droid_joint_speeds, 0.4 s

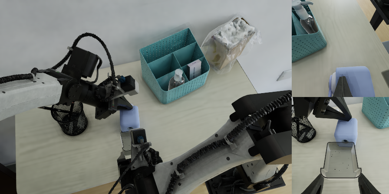R joints 95 99 52 -42 56 96, 117 -27 84, 82 7 -56, 2 -99 -11, 55. L joints -39 107 64 -17 42 50, 255 -40 92, -12 -76 -64, -98 18 -2, 0. Camera -119 1 739, 52 -13 -85, -23 -97 1

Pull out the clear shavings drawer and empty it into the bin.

[-0.03, 0.18, -0.13, 0.40, 0.01, -0.10, 0.46, 0.00, 0.00, 0.00, 0.00, 0.00, 0.00, 1.00]
